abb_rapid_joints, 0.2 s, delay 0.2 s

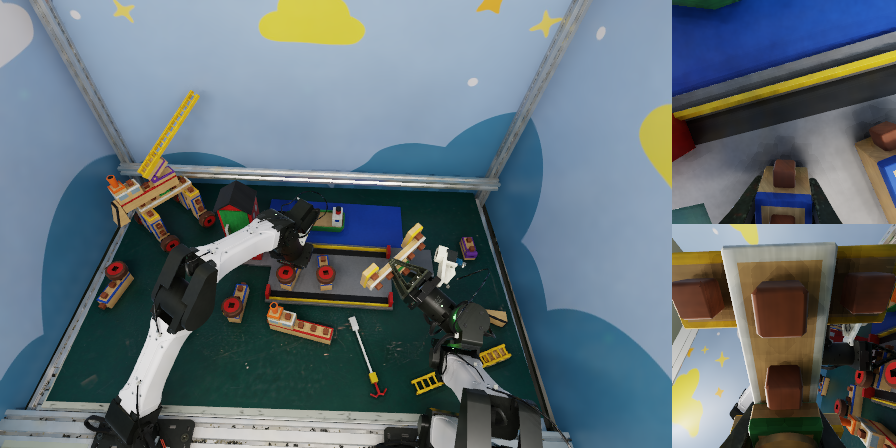R joints -8 69 15 72 -56 92, 295 -207 252, 65 74 17, 29 -3 -96, 31. L joints -35 136 115 -53 -4 -17, 442 21 29, 26 -9 -96, -28 -96 1, 31. Camera -115 -76 901, 62 -1 -78, 3 -100 3
T_ROB_R: MoveAbsJ [-7.7,68.8,15.0,72.4,-55.9,92.0], vmax, fine, tool0;
T_ROB_R: g_MoveTo 31.2;
T_ROB_L: MoveAbsJ [-34.8,136.0,114.6,-52.9,-4.2,-17.2], vmax, fine, tool0;
T_ROB_L: g_MoveTo 31.1;

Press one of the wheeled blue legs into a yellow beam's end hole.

T_ROB_R: MoveAbsJ [-7.6,68.6,15.5,71.9,-56.2,91.9], vmax, fine, tool0;
T_ROB_R: g_MoveTo 0.0;
T_ROB_L: MoveAbsJ [-35.3,134.0,121.6,-63.8,-4.6,-16.1], vmax, fine, tool0;
T_ROB_L: g_MoveTo 0.0;
